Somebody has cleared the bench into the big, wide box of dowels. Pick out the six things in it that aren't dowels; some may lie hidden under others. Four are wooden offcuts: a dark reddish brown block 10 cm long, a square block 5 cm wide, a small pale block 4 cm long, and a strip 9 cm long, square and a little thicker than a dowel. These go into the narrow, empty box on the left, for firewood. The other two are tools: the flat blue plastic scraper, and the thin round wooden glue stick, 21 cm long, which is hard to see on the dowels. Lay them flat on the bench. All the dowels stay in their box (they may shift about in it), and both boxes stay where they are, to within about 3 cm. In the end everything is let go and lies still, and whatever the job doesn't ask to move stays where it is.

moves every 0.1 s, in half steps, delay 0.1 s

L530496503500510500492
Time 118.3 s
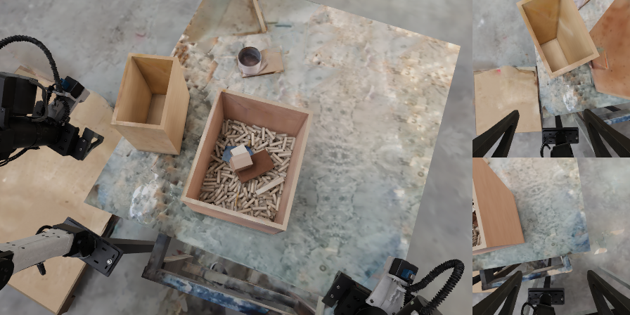C573 R562662233526587541587497451094 L413663316523589539586500448094

L558492508500520500491
L604488509501532499482
L631478509503540497486
L646476499506542497482
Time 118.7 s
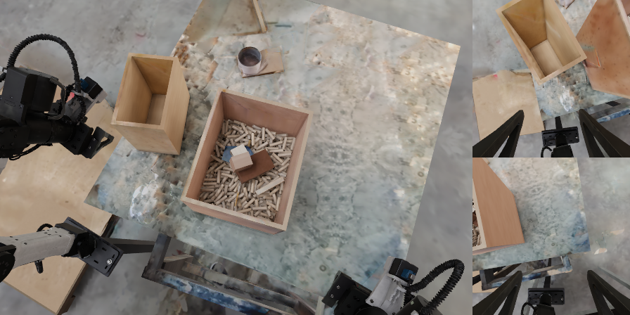C573 R562662233526587541587497451094 L424664316527590533578500437077

L650476494507540498489
L648482484507536498494
L645484482508532500500
L639490479510528498500
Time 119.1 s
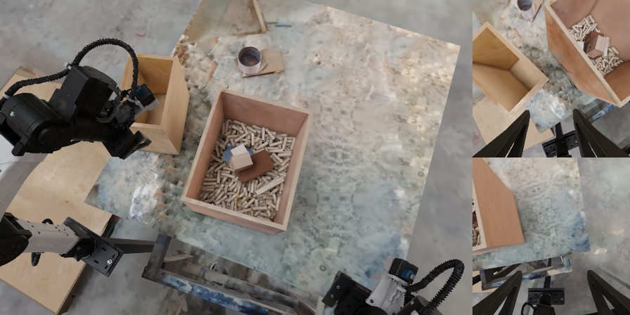C573 R562662233526587541587497451094 L450662313536590525558500419063

L641494478513526498500
L641504478511522497500
L645508479513520495500
L642526485511516497500
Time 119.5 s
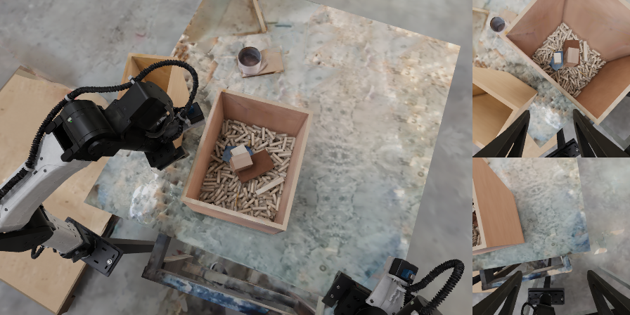C573 R562662233526587541587497451094 L473664306539590520542502409063

L641540486510514498500
L622556495507508501500
L606564503507504504500
L575558513506498505500
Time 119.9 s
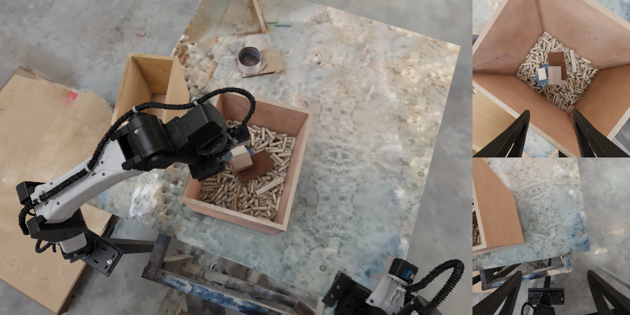C573 R562662233526587541587497451094 L494674302538591517531505405063

L557546518506496503500
L535520516506496500500
L520500513507496495500
L517490511507496495500
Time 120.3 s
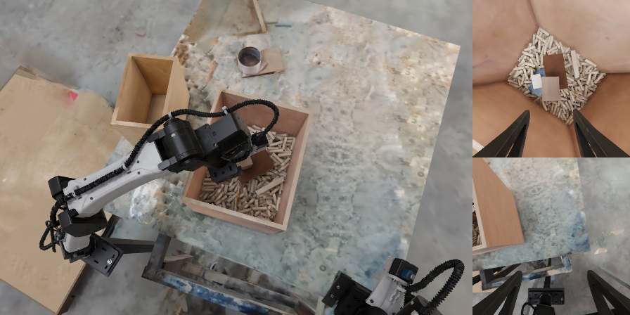C573 R562662233526587541587497451094 L500683303534593516531506405063

L514488508507496495500
L513490507505496494500
L512496505504496498500
L510498504
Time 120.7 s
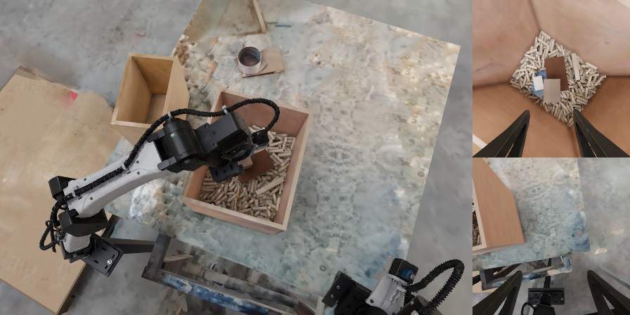C573 R562662233526587541587497451094 L501681303535592518531507405063

L507500504
hold
L497504500
hold
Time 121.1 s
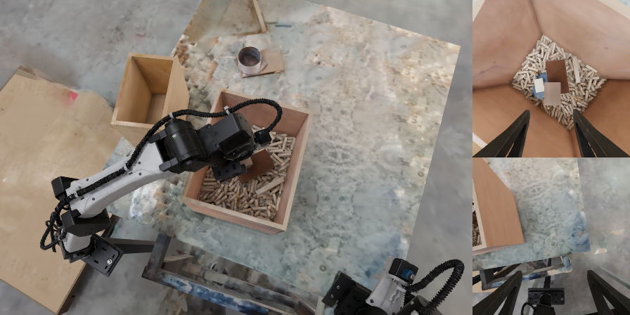C573 R562662233526587541587497451094 L503681304536591520533508406063

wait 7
L507528501497502506500
L513554504495502512500
L517578508494502516500
L520586511495500517500
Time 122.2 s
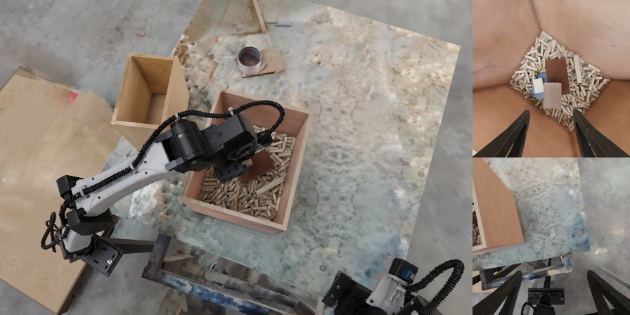C573 R562662233526587541587497451094 L503686304532593519532508406063

L516564509496500513500
L512542508500500508500
L509518508
L507506507503500500500
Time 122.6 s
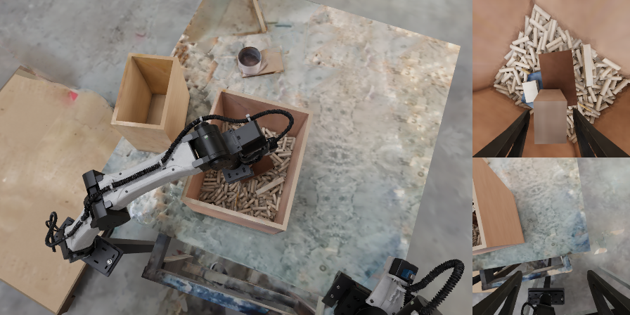C573 R562662233526587541587497451094 L505699305523596515532507405063

L506498505
L506498505
L507496504
L507494504
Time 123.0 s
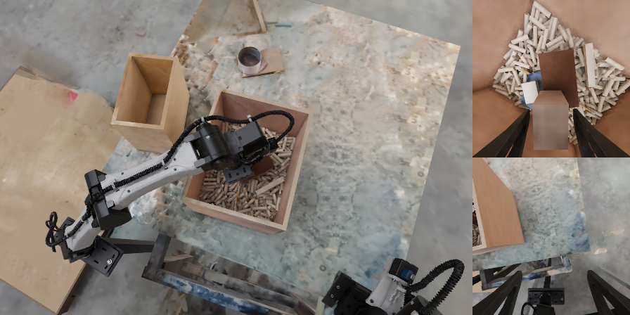C573 R562662233526587541587497451094 L505700306522596515532508406063

L507494504
L507492504
L504492504
L504494501
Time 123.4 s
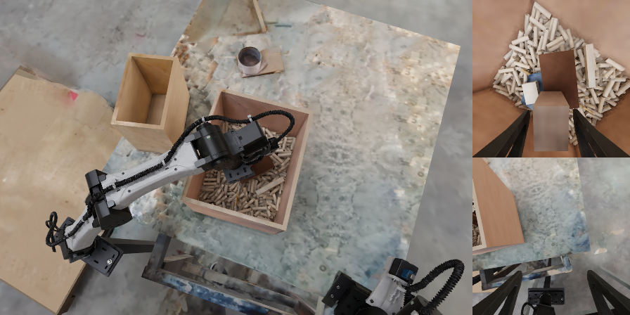C573 R562662233526587541587497451094 L505700306522596516532508406063

L501496501
L501496501
L501496501
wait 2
L500498500500500500460
L500498500500500500460
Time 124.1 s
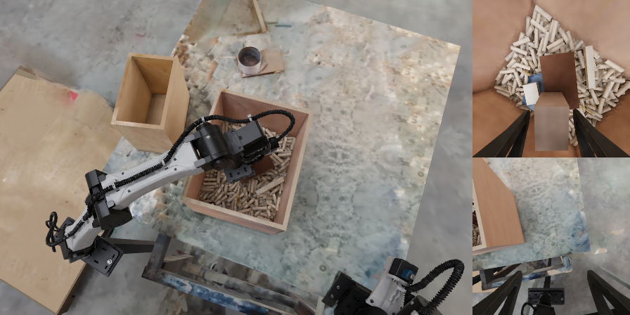C573 R562662233526587541587497451094 L506700306523596516532508406053

L500498500500500500460
L500500500500500500465
L500500500499500501465
L500500500499500501465
